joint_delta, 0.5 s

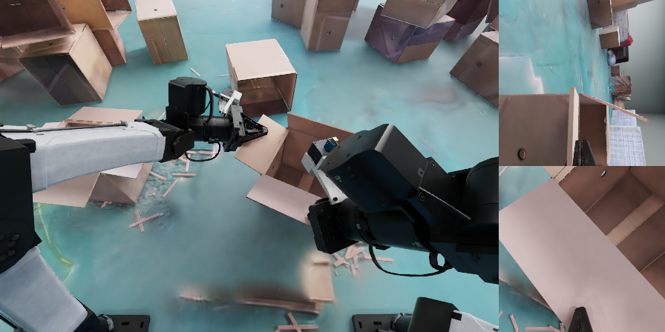R joints 52 64 62 -61 6 31, 175 -113 194, 36 31 -88, 36 -92 -18, 0. L joints -27 111 72 13 47 -58, 400 -34 178, 21 -93 -29, -15 -32 93, 3. Camera 37 -7 554, 57 1 -82, 0 -100 -2

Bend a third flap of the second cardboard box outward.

R376519493535462413501 L524587406868572247497
